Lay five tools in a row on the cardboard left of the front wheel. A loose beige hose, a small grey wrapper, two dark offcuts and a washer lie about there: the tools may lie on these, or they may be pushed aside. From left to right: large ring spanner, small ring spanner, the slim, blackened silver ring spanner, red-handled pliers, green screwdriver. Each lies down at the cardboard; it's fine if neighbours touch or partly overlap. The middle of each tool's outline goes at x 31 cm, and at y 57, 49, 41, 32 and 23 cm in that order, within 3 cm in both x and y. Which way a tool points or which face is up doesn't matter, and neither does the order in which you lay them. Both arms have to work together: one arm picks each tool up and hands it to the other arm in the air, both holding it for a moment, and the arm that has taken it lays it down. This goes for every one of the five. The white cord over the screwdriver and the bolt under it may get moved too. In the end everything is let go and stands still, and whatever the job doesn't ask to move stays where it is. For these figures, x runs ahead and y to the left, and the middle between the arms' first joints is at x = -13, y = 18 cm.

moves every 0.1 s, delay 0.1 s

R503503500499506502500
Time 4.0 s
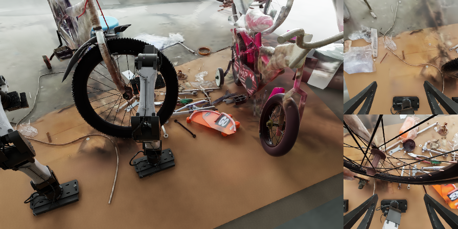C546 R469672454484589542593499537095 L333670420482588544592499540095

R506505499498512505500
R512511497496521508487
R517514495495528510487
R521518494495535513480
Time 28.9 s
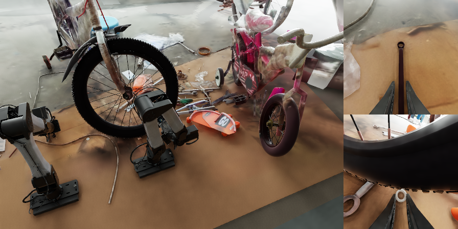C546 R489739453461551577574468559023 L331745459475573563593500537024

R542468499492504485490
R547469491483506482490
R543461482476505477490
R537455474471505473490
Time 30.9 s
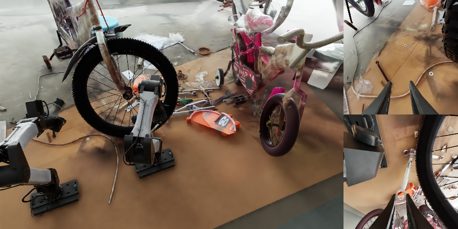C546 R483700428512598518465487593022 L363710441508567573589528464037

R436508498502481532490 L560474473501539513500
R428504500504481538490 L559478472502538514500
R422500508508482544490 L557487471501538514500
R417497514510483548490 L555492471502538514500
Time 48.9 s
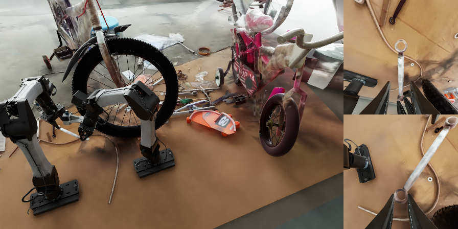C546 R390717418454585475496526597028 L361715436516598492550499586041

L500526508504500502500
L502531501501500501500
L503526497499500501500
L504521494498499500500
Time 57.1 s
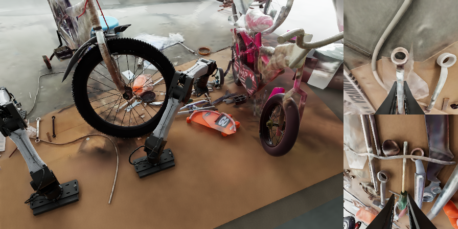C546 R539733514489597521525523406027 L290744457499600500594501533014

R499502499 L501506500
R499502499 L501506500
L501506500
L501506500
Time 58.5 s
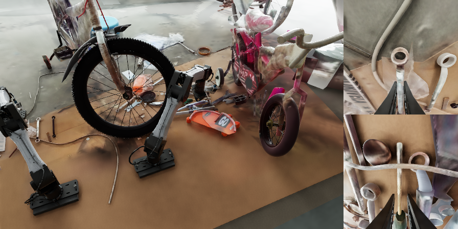C546 R540745515501599517526516405027 L290745457500600499594500533019

R503505502502501498500 L500495500500500500505
R503506502 L499493501501500500506
R503506501 L499494500
R503506501 L499494500
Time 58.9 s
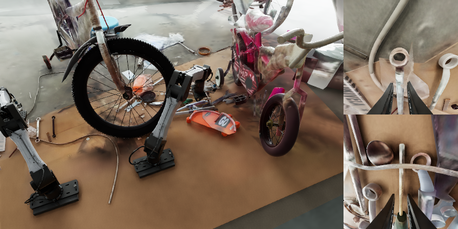C546 R540745515502598518526517405027 L290746457501600498595500533028

R503506501 L500494500
R503506501500501499484 L500494500
R503506501500501499484 L500494500
R501506500499501500486 L500494500
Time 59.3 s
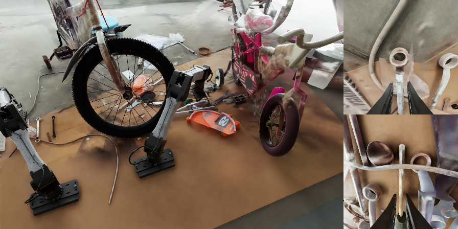C546 R540745515503598519526518405016 L290746457501600498595500533028

R499505498498500501494 L500495500
R489498496499498506493 L500495501
R480492495500496510494 L500495501
R471482491501492513494 L500495501
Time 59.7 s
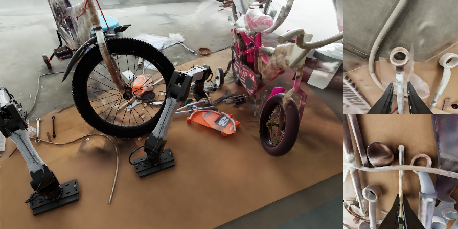C546 R540745515503598519525518405007 L290746456501600498595500533028

R461472486502488516494 L501495501
R464458468502484512494 L505486496502502498500
R474445453503482505494 L509478490503503495500
R492442435503483497494 L520465481505505491500
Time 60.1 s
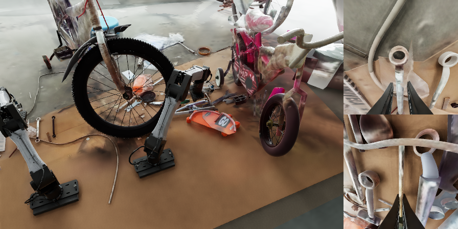C546 R533743510492598518532519407007 L291745456502600498595498532028

R509442427504484491494 L528456475506506489500
R514451418502487489494 L545457472506508486500
R511461413499489488494 L557461474506509485500
R491465416497491490494 L568472475504511483509
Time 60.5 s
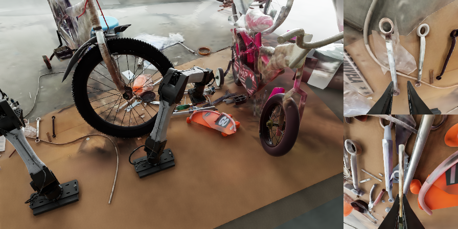C546 R532730485493598517542518411007 L299732447513599502595487528028

R477464420497494492494 L573480477504511482509
R457462430498496493494 L575485479504512482513
R444461434497499495494 L579487480504512481509
R432466442497500496494 L579487480504512482513
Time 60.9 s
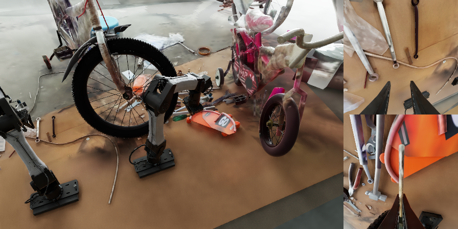C546 R524721460500599513546512412007 L319724437529596503594471519043

R425470449496502497494 L579487479504511482509
R420477454497502499494 L579487477504511481509
R421481456498504500494 L579488476505510481505
R424485460500502502494 L579488474505510481500
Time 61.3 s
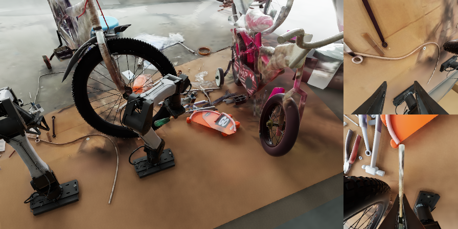C546 R500713447504599513552509415007 L343719429544590502589456507056

R428488464502501503494 L579488473505510480500
R434493470504499505494 L578488475505510480500
R439496474505499506494 L577489475505509479500
R442500479504498508494 L577489475505509478500
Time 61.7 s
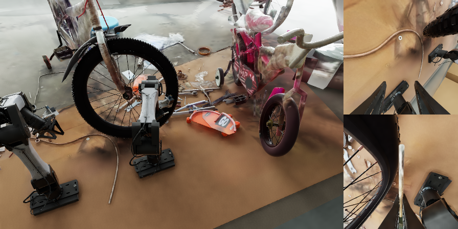C546 R474709438499598518563515424007 L366716420559581500581441495057

R442501484505498510494 L577489476505509478500
R436506486504497511494 L575490480505510478500
R428509488504496513494 L573491483504510478500
R428512486503496511494 L564494488502510480500
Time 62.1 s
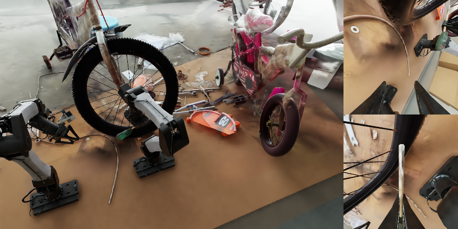C546 R453712430488598518575520437007 L389713410572569494567428482057

R430515484501496509494 L556496490501509482500
R442511484501498507494 L542498492499507486500
R451507486501499507494 L532500492498506489500
R466503490502500505494 L519499495497503493500
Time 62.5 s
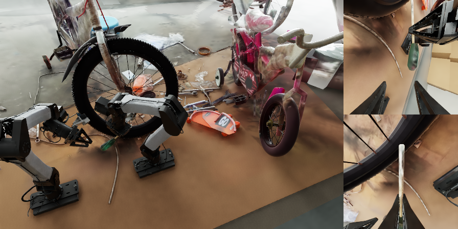C546 R433720422485598512582519446007 L405712406580559486554420473057

R477499492502499504494 L511500496497502495500
R487496498502500504494 L507501497497500497500
R492493502503501504494 L505502497497500497500
R495491504503502504494 L505502497497500497500
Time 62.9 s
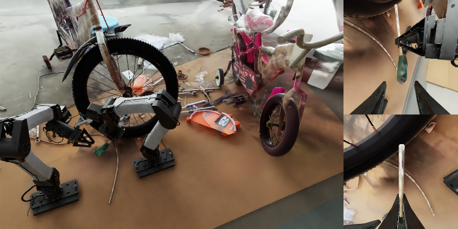C546 R427722419484598511583519448007 L408711405581557484551419472057

R497491503503501503494 L505502497497500497500
R497491503502501503494 L505502497497500497500
R498491503502501503494 L505502498497501498500
R498492503502501503494 L503502499
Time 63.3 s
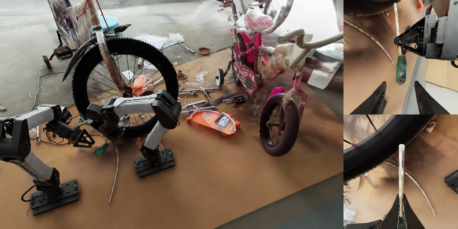C546 R426722419484598512583520448007 L408711405582555484550418472057

R497492503502501503494 L502502500
R497493502
R498495501
R499498500
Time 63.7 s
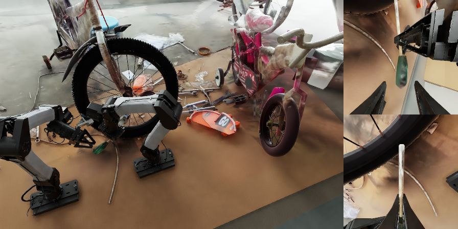C546 R426721420481597514582523447007 L409712404582554482549417473057

hold
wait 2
L507503506502498500500
L514506512504496500500
L521509507504497500500
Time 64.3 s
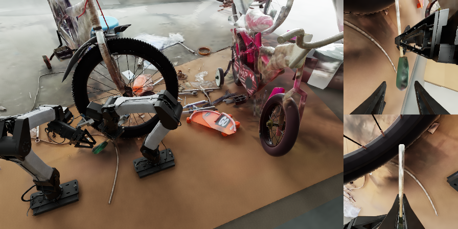C546 R425720420481597514581524447007 L410713405582554482549417474057

L524509502504498499500
L520505497503499499500
L515504496502499499500
L507500499502499500487
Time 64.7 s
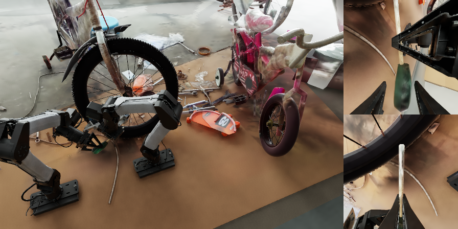C546 R425720420481597514582524447007 L417717402581555481550417474057

L503498500502499500487
L501496502503499499476
L500497502503499499483
L500497502503500499462
